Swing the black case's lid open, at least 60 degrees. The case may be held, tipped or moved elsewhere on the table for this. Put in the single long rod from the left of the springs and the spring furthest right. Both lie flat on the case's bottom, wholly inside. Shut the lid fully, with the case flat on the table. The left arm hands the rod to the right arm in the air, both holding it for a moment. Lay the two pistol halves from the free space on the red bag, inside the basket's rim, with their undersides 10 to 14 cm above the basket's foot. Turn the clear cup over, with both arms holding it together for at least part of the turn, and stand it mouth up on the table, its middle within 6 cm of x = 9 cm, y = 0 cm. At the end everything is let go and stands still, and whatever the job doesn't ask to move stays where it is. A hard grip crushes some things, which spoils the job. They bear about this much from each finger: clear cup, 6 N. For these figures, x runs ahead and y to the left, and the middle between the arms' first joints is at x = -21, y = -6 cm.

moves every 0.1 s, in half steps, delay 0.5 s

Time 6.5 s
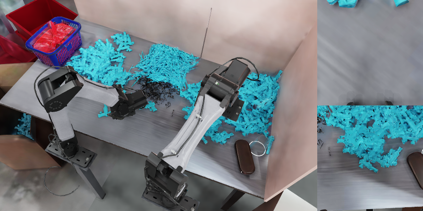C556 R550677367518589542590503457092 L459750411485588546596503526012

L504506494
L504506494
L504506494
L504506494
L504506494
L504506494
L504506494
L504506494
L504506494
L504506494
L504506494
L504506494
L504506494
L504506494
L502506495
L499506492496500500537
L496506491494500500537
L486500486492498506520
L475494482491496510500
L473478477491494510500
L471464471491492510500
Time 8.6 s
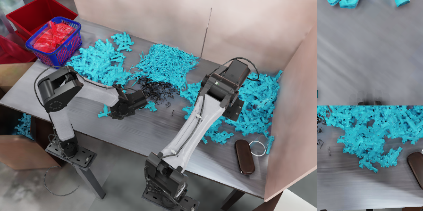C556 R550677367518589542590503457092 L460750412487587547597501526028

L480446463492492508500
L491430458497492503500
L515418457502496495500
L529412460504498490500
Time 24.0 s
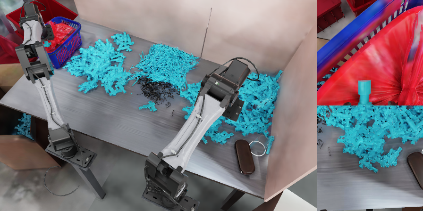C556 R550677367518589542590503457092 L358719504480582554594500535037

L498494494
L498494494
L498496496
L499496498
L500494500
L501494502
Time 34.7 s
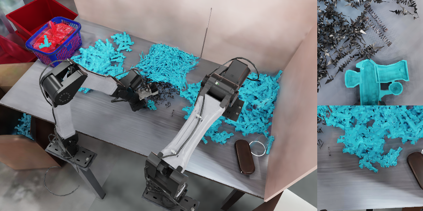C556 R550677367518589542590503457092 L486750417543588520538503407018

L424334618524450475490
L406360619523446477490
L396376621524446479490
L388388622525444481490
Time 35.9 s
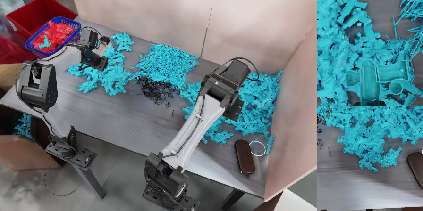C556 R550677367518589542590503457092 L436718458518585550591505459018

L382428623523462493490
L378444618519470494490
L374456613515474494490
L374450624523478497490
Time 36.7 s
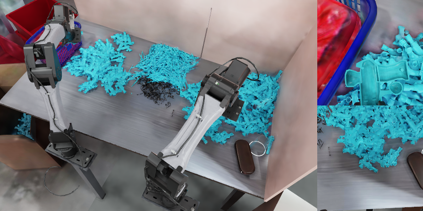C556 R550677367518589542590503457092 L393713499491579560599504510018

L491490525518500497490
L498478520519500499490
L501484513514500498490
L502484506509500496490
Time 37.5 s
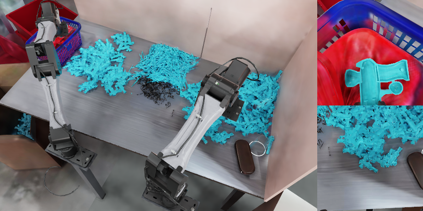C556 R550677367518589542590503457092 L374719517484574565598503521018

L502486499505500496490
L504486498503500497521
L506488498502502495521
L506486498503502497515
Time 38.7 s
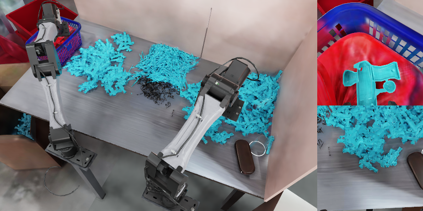C556 R550677367518589542590503457092 L375719518485572568598502521037

L498490501
L502490504
L502490506
L503490507
L503490507
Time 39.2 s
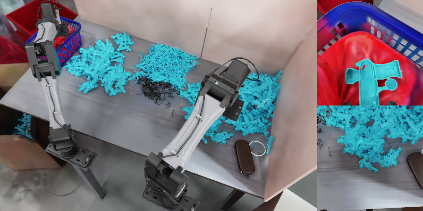C556 R550677367518589542590503457092 L375719517485573567598501521037

L503490507
L502490506
L502490506
R533498506506516489500 L503474501503500501523
R564498514510532478500 L505456496503498501523
R593518511514550470488 L525428477509500501540
R611530506514562466489 L545400462515502500530
R622538497517572463490 L580402426515510494518
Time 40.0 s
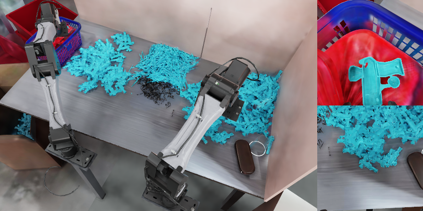C556 R550677367518589542590503457092 L374719517485573567598501521037

R634534494524578458495 L614414409515518489500
R638534493528580454500 L634444395515530483500
R640528494531582450500 L640462394513538475500
R642522493539584447500 L634468395513544469500
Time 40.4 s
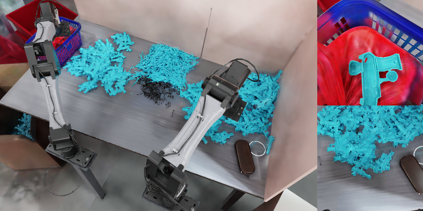C556 R558683369530587539583497444081 L376716512485575565598500521088

R643520490542586446500 L629460394514548466500
R631538487543586447500 L631452394517550463500
R615554485543584447500 L633448388516554461500
R576578486534574456500 L633448388516554461500
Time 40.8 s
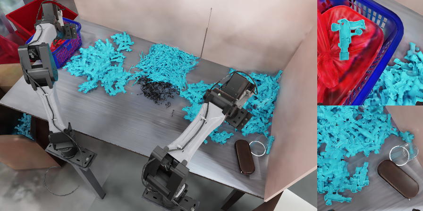C556 R573696367553580527559488420077 L393706490497575566599494511091

R548594486527564461500 L630452385514556462500
R527578491518548471500 L623460388511552465500
R512560497514534477500 L613466392509550470500
R513516499513524479500 L588478416505540476500
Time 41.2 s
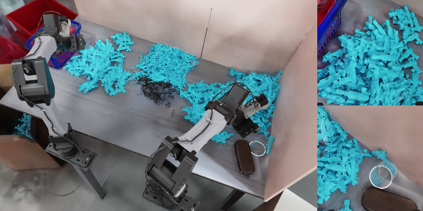C556 R589708366575565512524491403077 L410702469522572566597477492091

R512496497512516482500 L569486437503532481500
R509490496507512486500 L544496466500522489500
R504496494502510490500 L531504481499516492500
R501500493501508491500 L522506491498512494500
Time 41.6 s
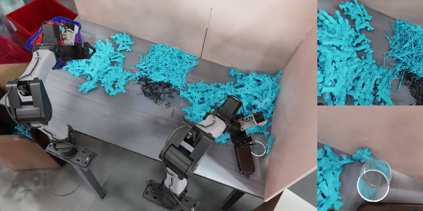C556 R593725363581558497502493400077 L424695453545563564589465472091

R501502493500508494500 L518506492500510496500
R500504494500506496500 L517504495500510496500
R500504496 L517504495500510496500
L514500498501508497500
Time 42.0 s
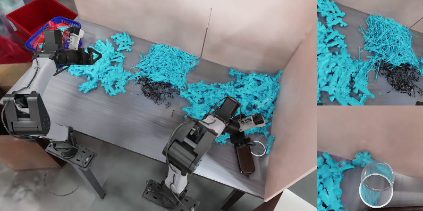C556 R595726364584553496496499400077 L432692444557557559582460460091

L509500501501506497500
L505502502
L502502504
L500504504
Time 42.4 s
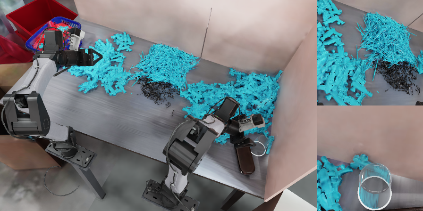C556 R595725363586551494493499400077 L433692443558557558581459459091

L498502505
L498502505
L498502505
L498502505
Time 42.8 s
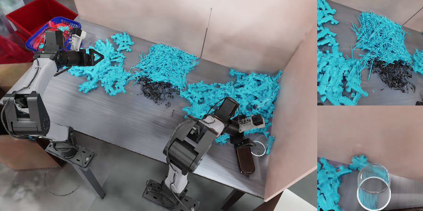C556 R595725363586550493492500400077 L435692442561556556579457457091

L497502503
hold
hold
hold
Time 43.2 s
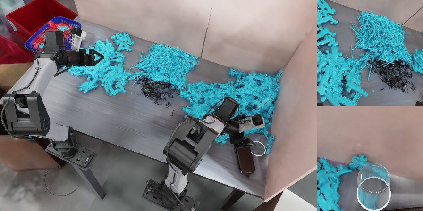C556 R595726363586551493492499400077 L435692443561556556579457457091

R502512504500496506500
R504522505501494513500
R520528500502494514500
R533526497504496514500
R549524493504498509500
R558516500504496505500
R562508509506496500500
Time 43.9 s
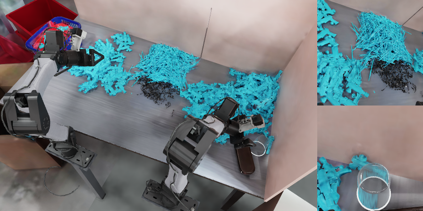C556 R595726363586551493492499400077 L435692443561556556579458456091

R564502514507496497500
R560496514507496495500
R557492511507496495500
R548486511507496495500
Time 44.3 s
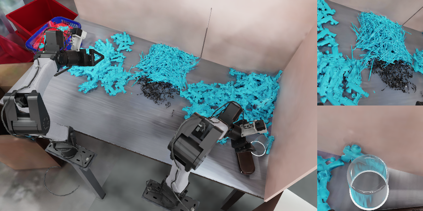C556 R598735360581558492492497400077 L435692443561556556579458456091

R543482510507498495500
R535480511507496495500
R529478512505496496500
R526478511505496496500
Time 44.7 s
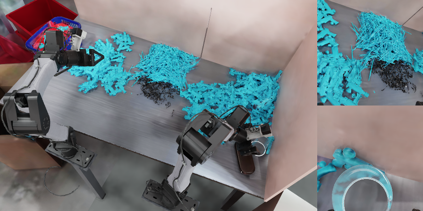C556 R603739360580560491492496400077 L435692443561556556579458456091

R524478512505498496500
R524478510505498496500
R524478510505498496500
R520484507
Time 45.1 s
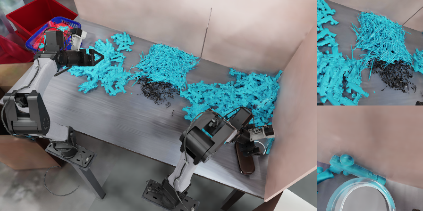C556 R606740360580560492492497400077 L435692443561556556579458456091

R512490504
R505496502
hold
hold
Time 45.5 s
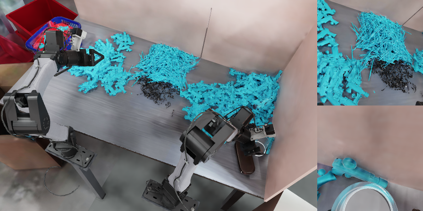C556 R607739360580559492492498400077 L435692443561556556579458456091

hold
R502498499500500500476
R502498499500502500476
R499500498500502500489
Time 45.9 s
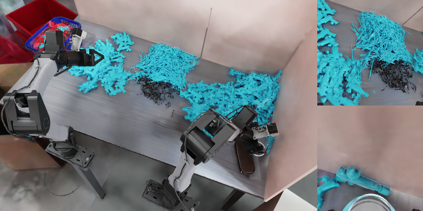C556 R609738361581559494493499400077 L435692443561556556579458456091

R497504497
R493506494497500503500
R490504491495500504500
R490494491494500507500
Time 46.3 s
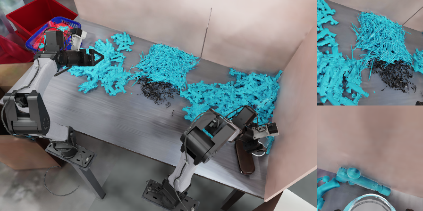C556 R609737361581559494493499400059 L435692443561556556579458456091

R487484490494500507500
R491464493495500504500
R493444494498500501500
R497436497501500497500
R497434497
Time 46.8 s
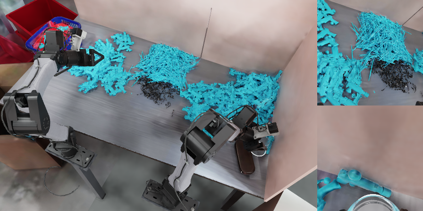C556 R609737361581559494493499400054 L435692443561556556579458456091

R493454494
R490472491
R487480490
R490480491
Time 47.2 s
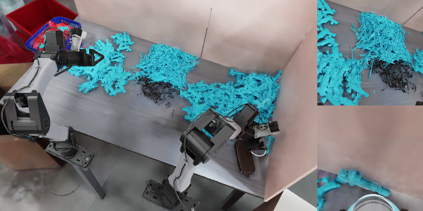C556 R610735361580560493493497400054 L435692443561556556579458456091

R491478493
R491476493
R493478494
R496484495
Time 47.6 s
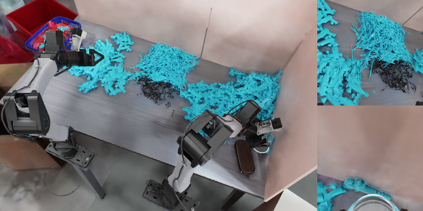C556 R610731362581559494493499400054 L435692443561556556579458456091

R497496497
hold
hold
hold
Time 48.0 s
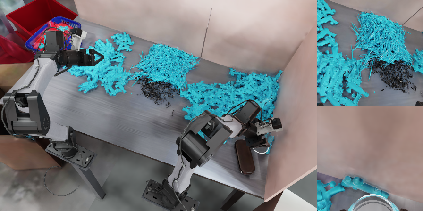C556 R609728361580559494493498400054 L435692443561556556579458456091

hold
R488500498501502502500 L501498502
R476498499500502506500
R461474510505500507500 L503492507500496496500
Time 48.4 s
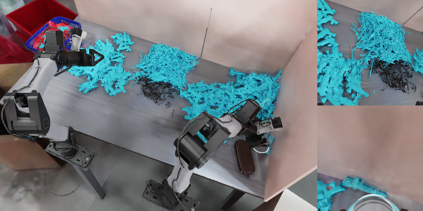C556 R609728361580559494493498400054 L435692443561556556579458456091

R451450523511498506500 L505484511500492489500
R438424549522492502500 L515476515499486477500
R431410568532488500500 L526470515496480465500
R416420578543482504500 L548472506492480449500
R407434584547476509500 L563468495490480439500
R397450586551470513500 L574458486488482429500
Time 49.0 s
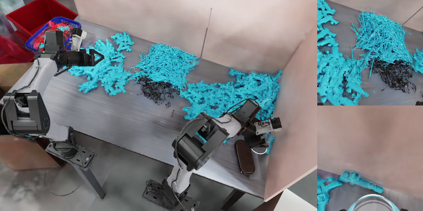C556 R606726360579561493494497400054 L435692443561556556579457457091

R392460588554466516500 L578448485489484422500
R385468587554464521500 L576444486486486419500
R379480585553462523500 L572444485483490418500
R378484587552458526500 L566438488481494417500
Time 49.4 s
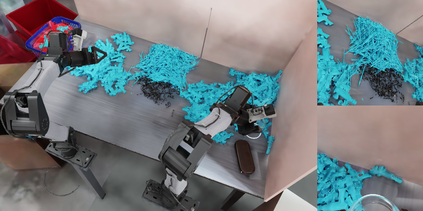C556 R596710370581558509502513401054 L439693444565550558574443465091

R377482590552458526500 L562436487481496417500
R377474594555456527500 L559444491477500419500
R376466597555454529500 L554454490473504420500
R377466594554452532500 L550464495471504425500
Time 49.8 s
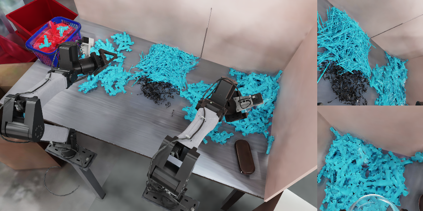C556 R581698383575554538518538409054 L452694440577533555552418477091

R377468594552452532500 L546466496471502430500
R372476592549452534500 L550472490473502440500
R369480591545450535500 L551478487474502448500
R369484591541450535500 L550480484481502458500
